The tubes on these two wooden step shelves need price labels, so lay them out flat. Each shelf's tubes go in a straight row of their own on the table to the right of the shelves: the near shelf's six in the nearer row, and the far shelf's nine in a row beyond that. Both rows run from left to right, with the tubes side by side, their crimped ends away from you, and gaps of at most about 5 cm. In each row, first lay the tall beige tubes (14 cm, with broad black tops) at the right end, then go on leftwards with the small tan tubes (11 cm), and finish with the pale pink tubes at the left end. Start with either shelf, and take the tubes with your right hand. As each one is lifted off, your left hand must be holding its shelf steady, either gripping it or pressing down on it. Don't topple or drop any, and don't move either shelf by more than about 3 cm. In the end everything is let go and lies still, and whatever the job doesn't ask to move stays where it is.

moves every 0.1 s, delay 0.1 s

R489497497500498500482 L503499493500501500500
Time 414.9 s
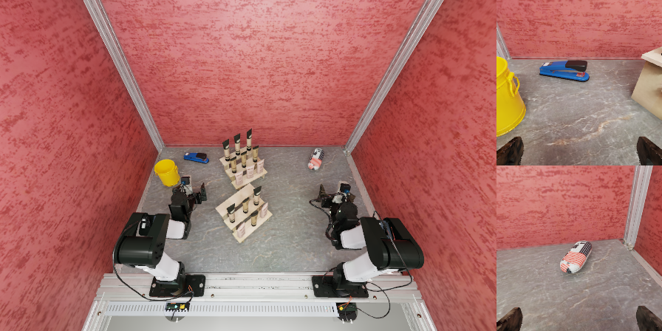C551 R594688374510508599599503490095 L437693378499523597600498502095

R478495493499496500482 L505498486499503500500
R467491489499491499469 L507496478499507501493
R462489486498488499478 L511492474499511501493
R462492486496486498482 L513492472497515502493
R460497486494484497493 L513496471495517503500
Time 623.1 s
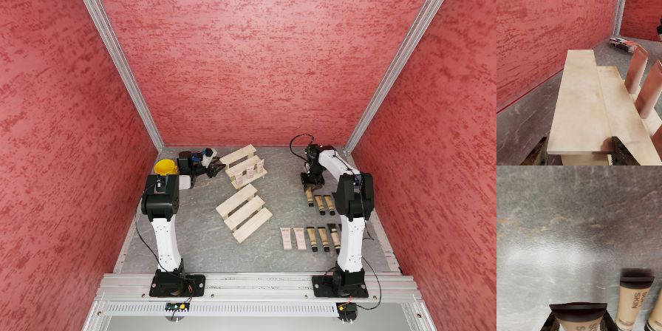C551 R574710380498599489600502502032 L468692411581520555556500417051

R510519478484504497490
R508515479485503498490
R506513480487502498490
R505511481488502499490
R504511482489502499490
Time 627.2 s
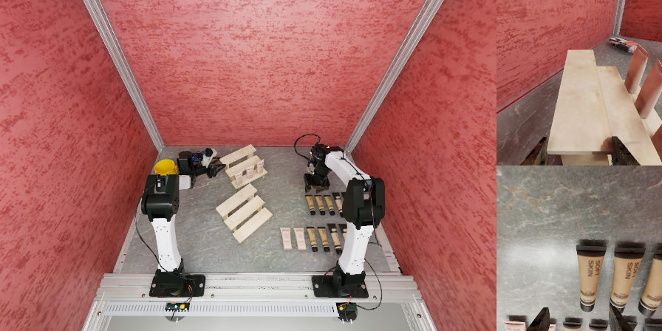C551 R572701375493600499599507508052 L468692411581520555556500417051

R460479521528488512506
R459478523529488512500
R458478526531488512500
R457478528532488513500
R457479529532488513500
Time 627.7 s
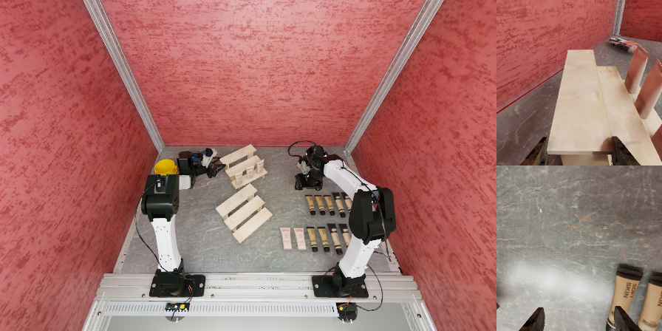C551 R560698378480595524596514524057 L468692411581520555556500417051

R456478531533488513500
R455477533533487513500
R455476533534487513500
R455476534535487514500
R455475534536488514500
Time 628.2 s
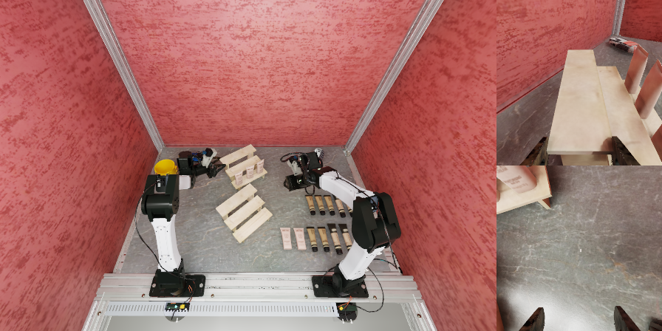C551 R548699384466584543591516539057 L468692411581520555556500417051

R455474535536487515500
R455474536537487515500
R456481536536487514500
R458489532534487513500
R467488523527490510500
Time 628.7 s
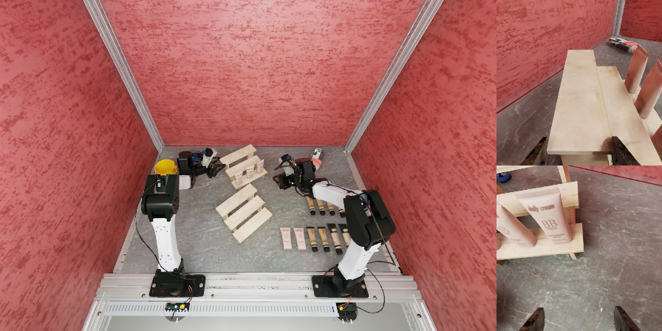C551 R534700394448558563582512556057 L468692411581520555556500417051

R471484520526491510500
R474479519525491510500
R474482518524491509500
R478488512520492507500
R480486509517493506500
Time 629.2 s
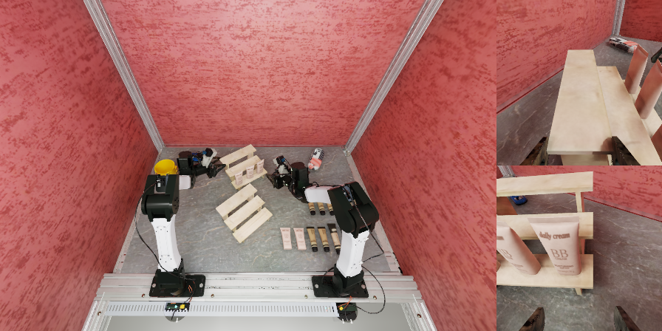C551 R528702400440543568577508563057 L468692411581520555556500417051

R481482508516494506500
R482483508514495505500
R483485508513495505500
R483485509512495505500
R484485509512496505500
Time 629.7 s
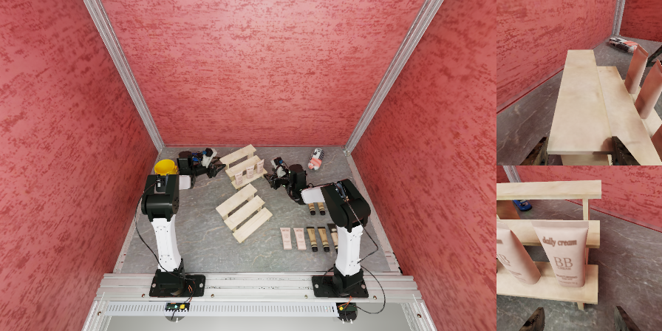C551 R525704403437535569575505566057 L468692411581520555556500417051

R485484506511496504500
R487483504510496503500
R489483502509497503500
R490483503509497503500
R490484502508497503500
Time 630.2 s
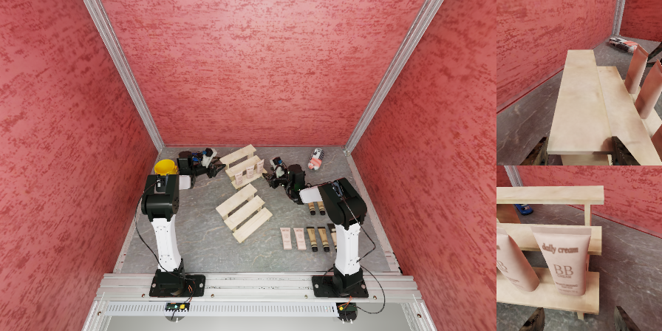C551 R523704404436532569574504567057 L468692411581520555556500417051

R490485502508497503500
R491487501507497502500
R494490501505498502500
R498494501503499501500
R500497501
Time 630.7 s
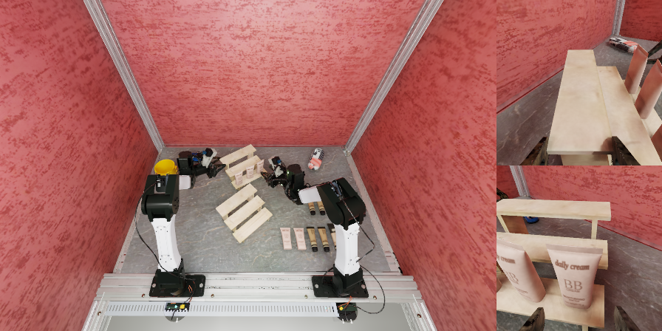C551 R521700405433526570572501569057 L468692411581520555556500417051

hold
hold
R501502500
R501502500
R501502500
hold
R501502500
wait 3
R499502499499505500500
R497502498499509500500
R492503502499513500500
R489505506500515500500
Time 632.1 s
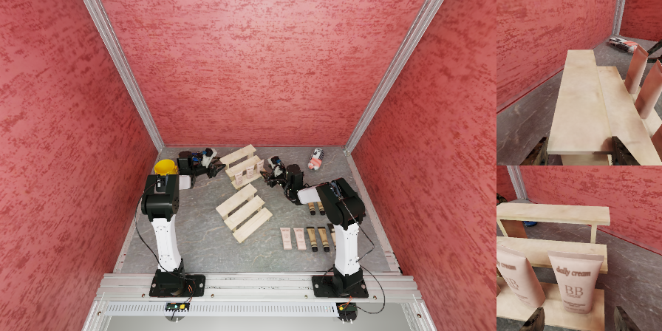C551 R518700405436526572575500566057 L468692411581520555556500417051

R489506512500515500500
R492505518500515501500
R496501518501512501500
R499499515500508501500
R501501510500505501500
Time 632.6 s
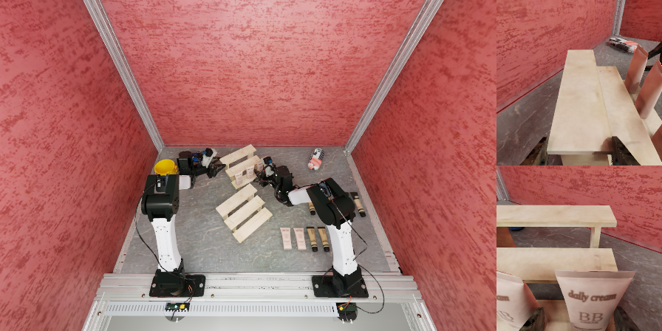C551 R513702409445525580582499557057 L468692411581520555556500417051

R501502507499504501500
R501503504499503501500
R501502503
R501500502499502501496
hold
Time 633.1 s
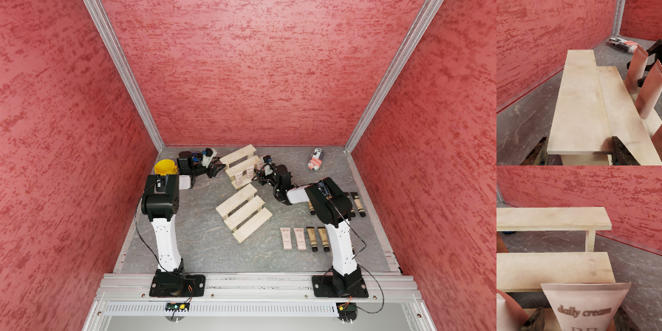C551 R513703410446525581583499556057 L468692411581520555556500417051

R501500501499502501492
R501500501499502501494
R500500501499502500481
R500500501499501500484
R499500500500500500491
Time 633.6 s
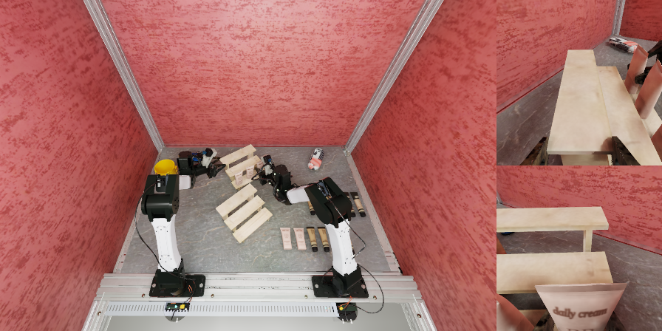C551 R513703411448526581584500554038 L468692411581520555556500417051

R499500499500500500495
R499500499500500500495
R499500499500500500495
R499496499500499500505
R499492499
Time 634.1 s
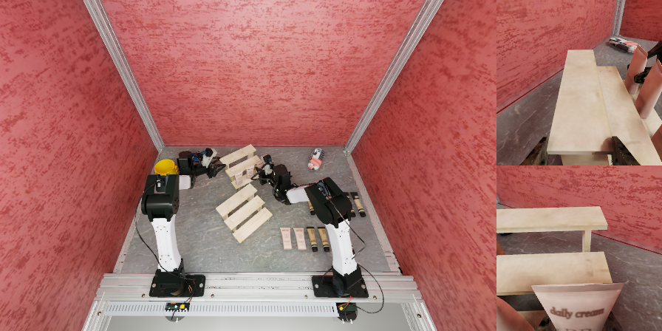C551 R513703411448526582585500553038 L468692411581520555556500417051

R501486497
R502480495
R503481495
R502481496
R502481497
R501481497503500501500
R501481497503500501500
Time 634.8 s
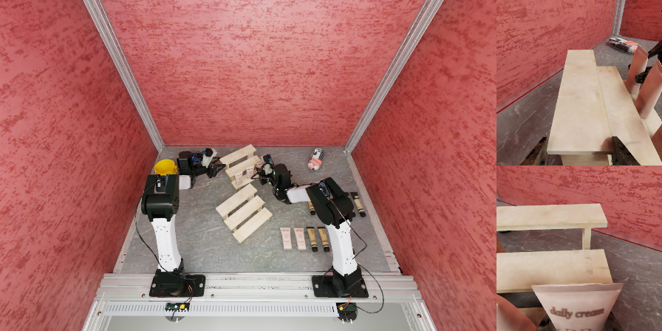C551 R514703411449529581585500553038 L468692411581520555556500417051

R501481497503500501500
R501482498503499502500
R501485500503499502500
R501493500
hold
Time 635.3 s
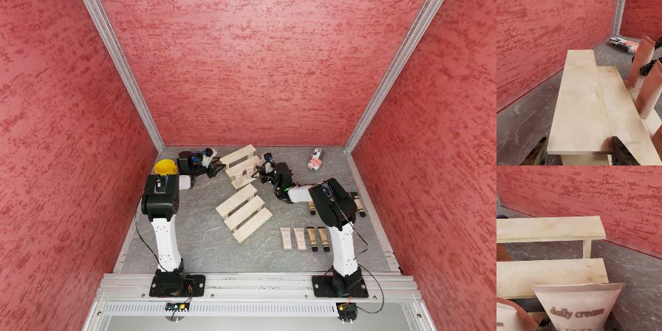C551 R514698410448527581584500554038 L468692411581520555556500417051

hold
R501499501
R500498502
R500498501
hold
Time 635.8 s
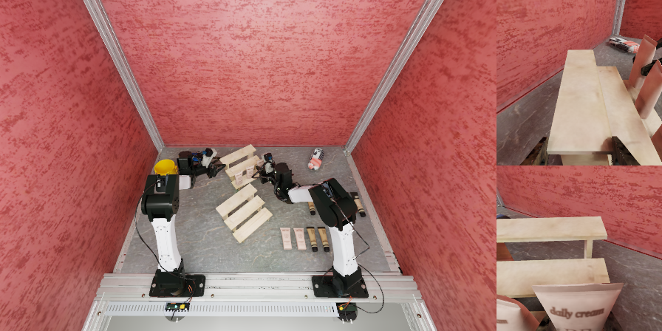C551 R513698409448526581584500554038 L468692411581520555556500417051

hold
hold
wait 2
R507499495497501499500
R514495489494502498500
R521496482487504496500
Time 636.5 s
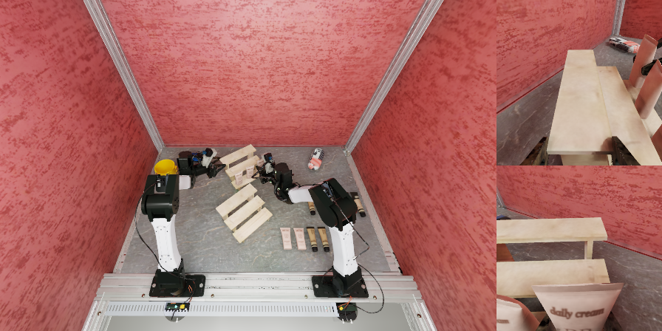C551 R514698409448527581584500554038 L468692411581520555556500417051

R526494480482506495500
R531499479478508494500
R533510477473508492500
R535524474469509490500
R536530472467509489500
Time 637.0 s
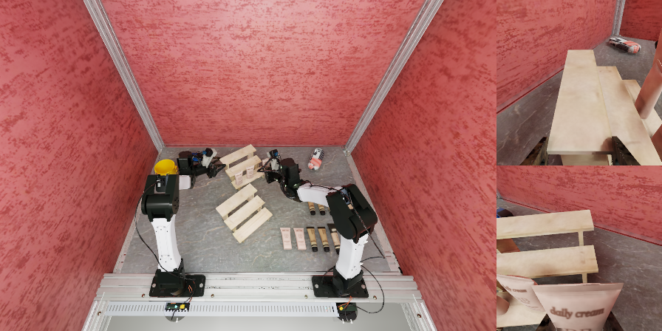C551 R521691402452542577586506550038 L468692411581520555556500417051

R535526472468509489500
R535518472470510490500
R535512473471510490500
R534511472471510490500
R535512470470509490500
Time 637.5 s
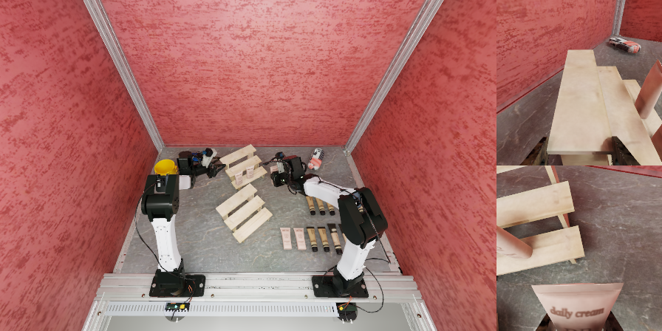C551 R533698393466573560592511538038 L468692411581520555556500417051

R536515467470509490500
R536517465469509490500
R535519463468509490500
R534521463468509489500
R534527461466508489500
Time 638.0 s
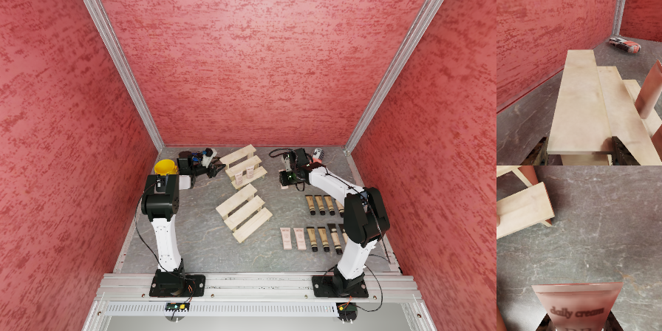C551 R544698386479589541596512525038 L468692411581520555556500417051

R534532458464508489500
R534532457464508489500
R533529457464508489500
R532526457464508490500
R531526457465508490500
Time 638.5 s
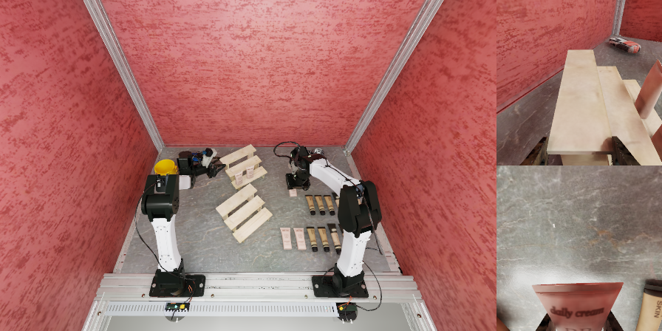C551 R553705380490598515599508514038 L468692411581520555556500417051

R530526457465508490500
R522520461471506492500
R518519465476504493500
R515516468480503494500
R515516472481503494500
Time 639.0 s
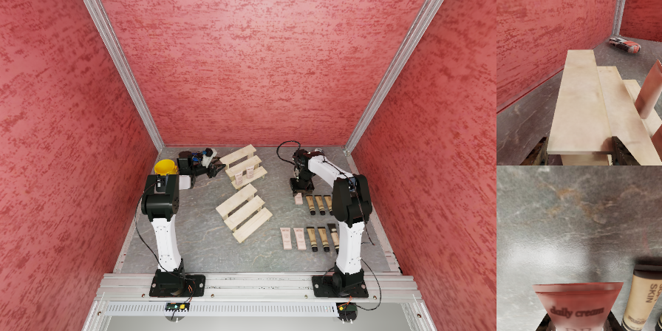C551 R561712373497600491600504506038 L468692411581520555556500417051

R514517474482503495500
R512517476484502495500
R510514478487502496500
R508513479488501496500
R508515479488501496500
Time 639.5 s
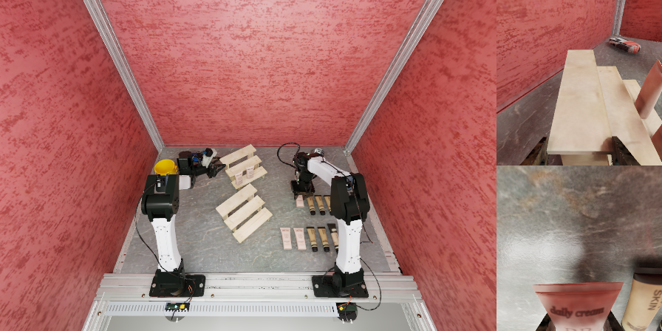C551 R562715372498599486600502504038 L468692411581520555556500417051

R509518478488501496500
R509519477487501496500
R509517477487501496500
R508513478488501496500
R508511477488501496500
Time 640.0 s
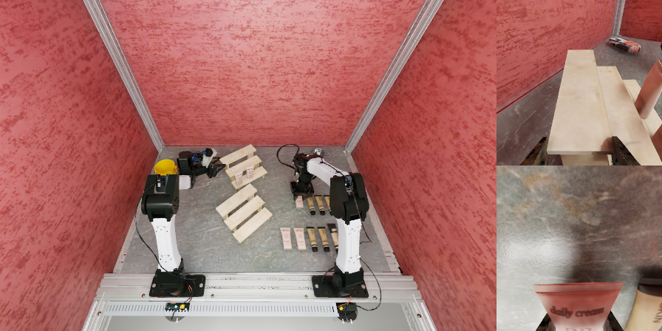C551 R562718372498599486600502504038 L468692411581520555556500417051

R509510477488501496500
R509509477487501496500
R509508477488501496500
R508507478488501496500
R506504481490501497500
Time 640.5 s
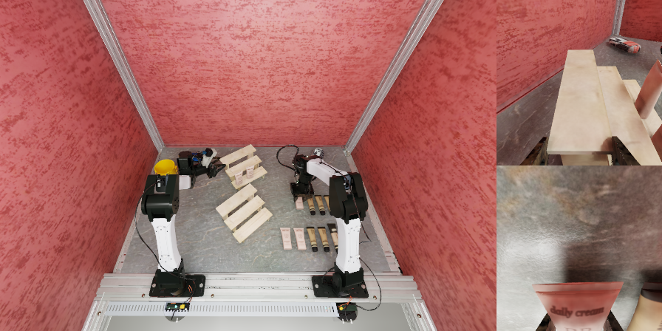C551 R563720371499599483600502503038 L468692411581520555556500417051

R505502486492501498500
R503501491495500498500
R502500496
hold
hold
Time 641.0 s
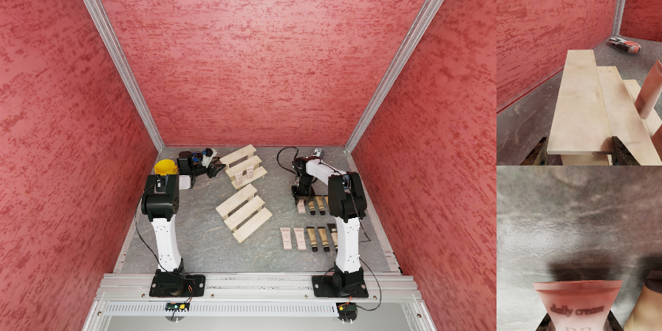C551 R564720366501597475600500503038 L468692411581520555556500417051

hold
R499499502
R499499502
R499499502
R499499502
R499499502
R499499502
R500499502
R500499502501500501514
R500499502501500501508
R499487502
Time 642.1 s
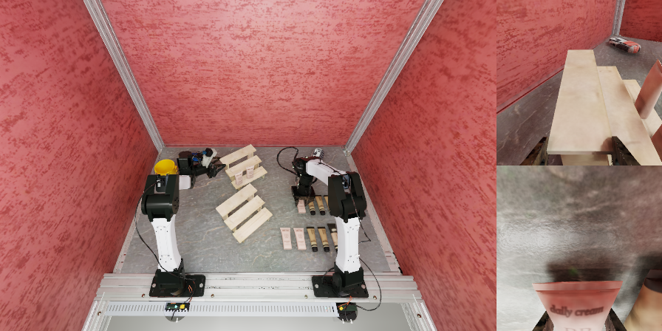C551 R564721366502597475600499503048 L468692411581520555556500417051

R499475502
R497462503504499501500
R496454501507498502500
R486452503514496503506
R477452509521495504506
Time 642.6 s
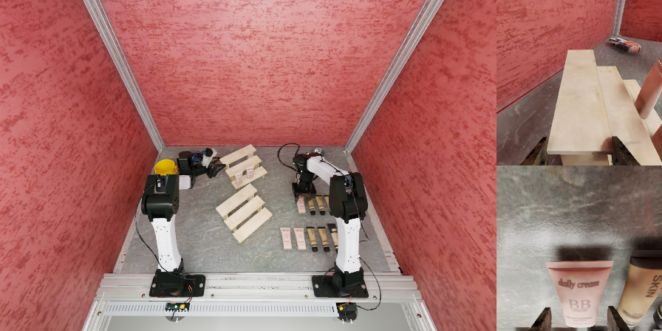C551 R564712368501598479600500503048 L468692411581520555556500417051

R466458514526493505509
R461468516527493506506
R460475519527494506506
R461478523528495506500
R460476527530495507500
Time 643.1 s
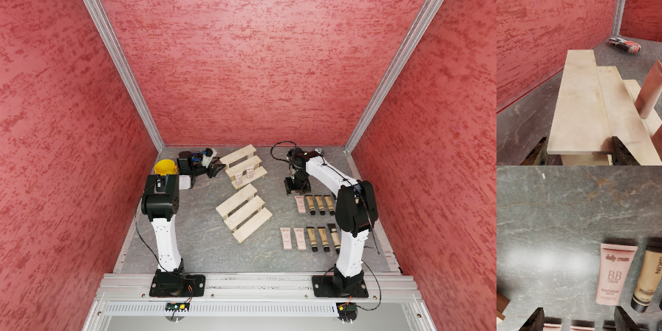C551 R550701371497600506599502514059 L468692411581520555556500417051

R458474529531495508500
R457472531532494508500
R456471532533494508500
R456471532534494509500
R455470532534495509500
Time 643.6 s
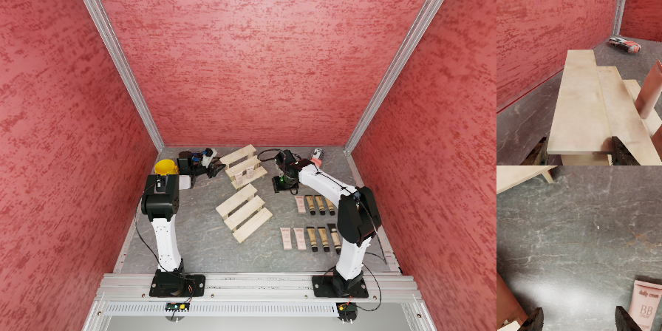C551 R535698377489593535597502525059 L468692411581520555556500417051

R455468533535495510500
R453465535536495511500
R453464534534495511500
R455463534532495510500
R465467529525496508500
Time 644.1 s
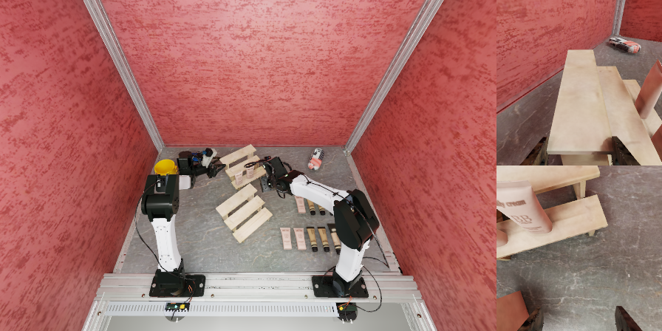C551 R521695384480579558595500532059 L468692411581520555556500417051

R470478524518498506500
R474487521512499504500
R473488519509499504500
R473484517509499504500
R479481514509499505500
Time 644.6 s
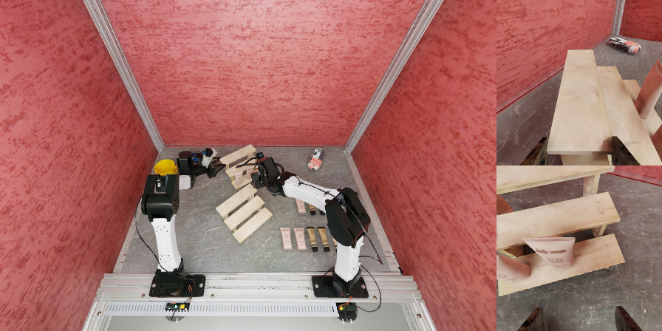C551 R512693390477570567594498534059 L468692411581520555556500417051

R482484512508499504500
R484487512507500504500
R483489512506500504500
R483490511506499504500
R483490510506499504500
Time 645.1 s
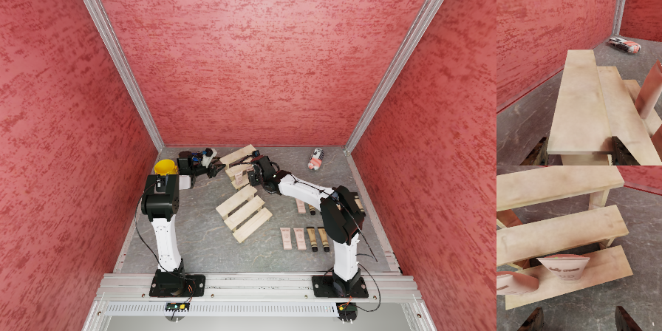C551 R508693392477569569594498534059 L468692411581520555556500417051

R484490509505499504500
R486489508505500504500
R488488507505500504500
R491488505505500504500
R491489505505500504500
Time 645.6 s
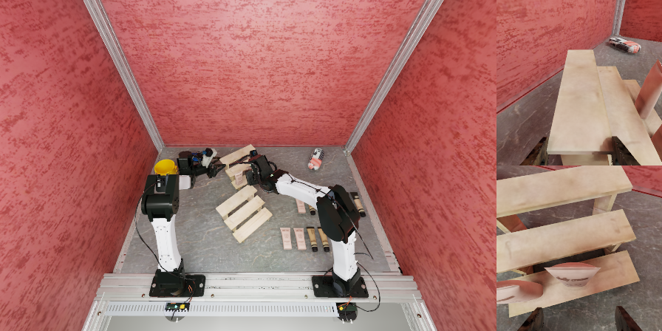C551 R506693393476568569594498535059 L468692411581520555556500417051

R492490505505500504500
R492490505505500504500
R492490505504500504500
R494492504503500503500
R496494503502500502500
R498496502
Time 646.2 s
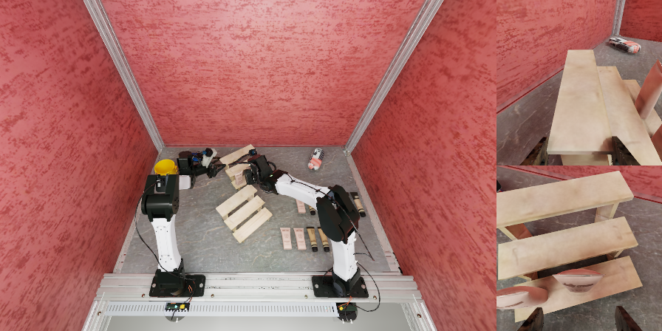C551 R504691394474565571594499535059 L468692411581520555556500417051

R499498501
hold
hold
hold
R498505505
R496509511
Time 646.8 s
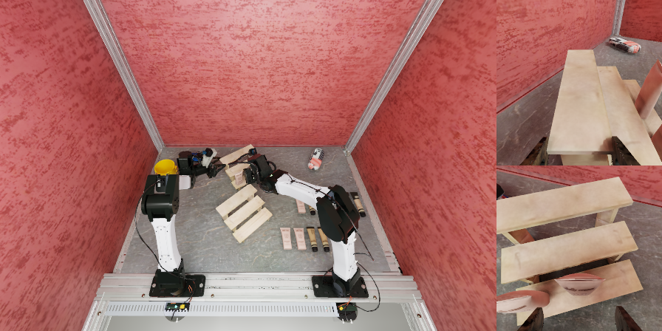C551 R503690395474564572594500534059 L468692411581520555556500417051

R494513515
R496517516500501500500
R498514514
R499510512
R500504510
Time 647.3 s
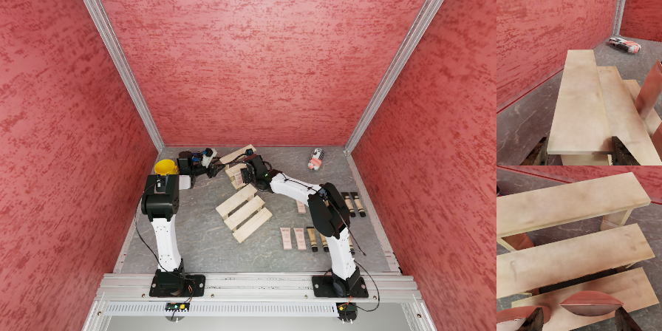C551 R500696399474565572594499535059 L468692411581520555556500417051

R502501509
R504501507
R505502506
R505502505
R505502505
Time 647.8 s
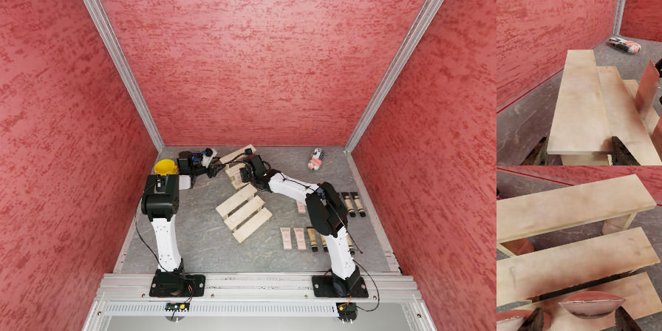C551 R499696400474564572594500534059 L468692411581520555556500417051

R504502505499500499491
R504502505499500499491
R504503503499500499479
R504504500499500499484
R502505498499499499492
R500505497
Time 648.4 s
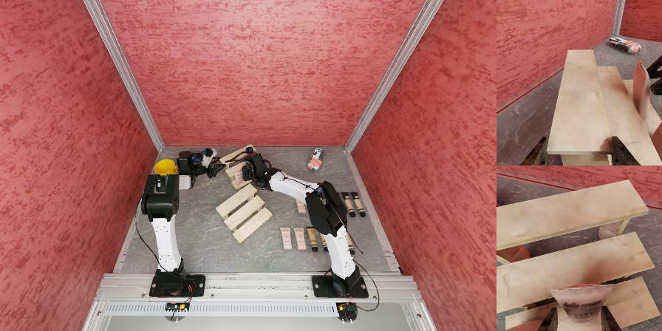C551 R500696402474563573594500533036 L468692411581520555556500417051

R501505497
R501504497
R501500497
R501496498
R502489496
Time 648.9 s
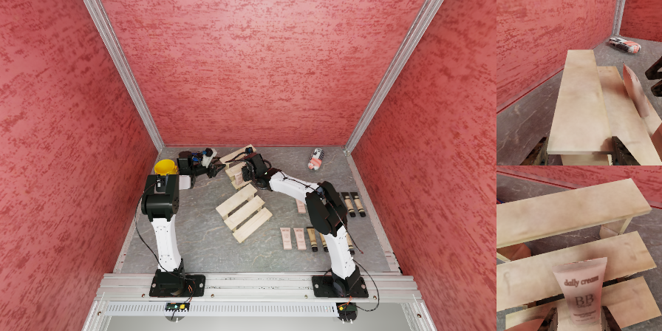C551 R500696402474564572594500534036 L468692411581520555556500417051

R503483494
R502481495
R501480497
R499478498
R499476499502500502500
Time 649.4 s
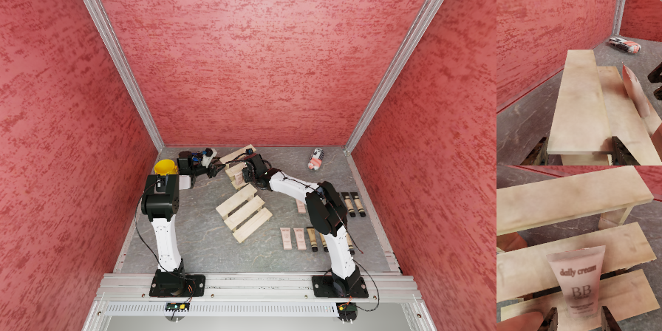C551 R501698401476567570594498534036 L468692411581520555556500417051

R498476499503500502500
R498476500503500503500
R498474501504500503500
R498476502504501503500
R498484502503500502500
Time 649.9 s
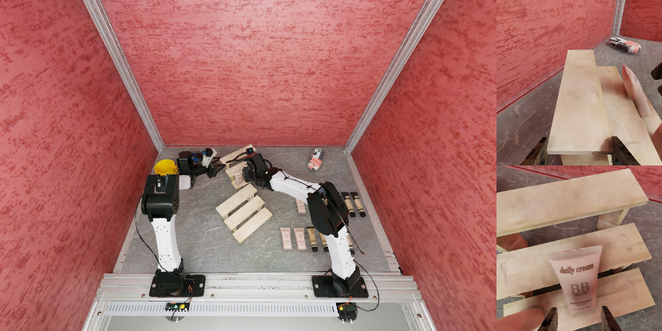C551 R501695400475566571594499534036 L468692411581520555556500417051

R499494502
R501504500
R501507500
R501507500
R501507500
R501506500
R501506500
R501506500
R501506500
R500506500
R510503494496501499500
R519499488492502498500
R529501480485504497500
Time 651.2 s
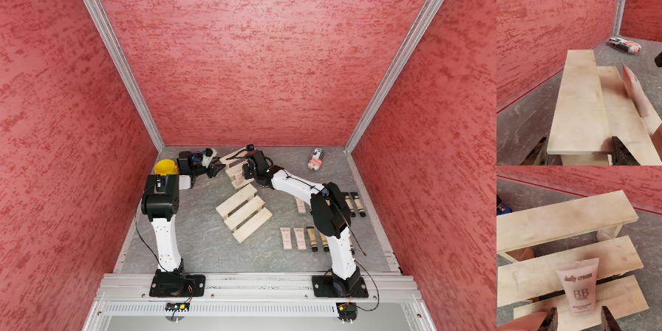C551 R501691400474565572594499534036 L468692411581520555556500417051

R538498474479505497500
R542495472475506498500
R541493471474507499500
R539495469473507499500
R538499464471507498500
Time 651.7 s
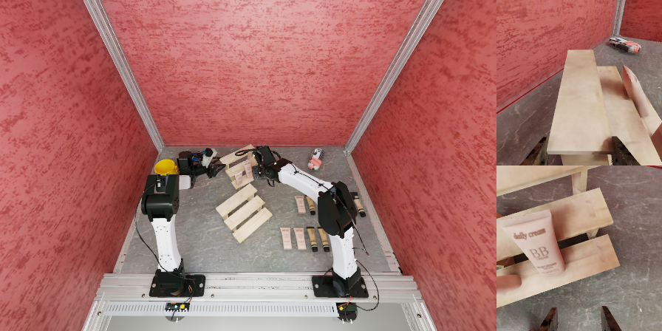C551 R515694394484582555596500528036 L468692411581520555556500417051

R538502462470507498500
R539505462470507498500
R539513461468507497500
R539519460467507496500
R537524461466507495500
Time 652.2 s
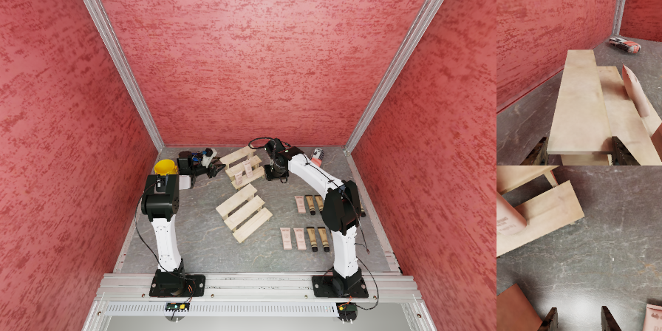C551 R529693386491595530598503518036 L468692411581520555556500417051

R536527459465507495500
R535528459464507495500
R535527459465506496500
R532528461466506496500
R528528463468505496500
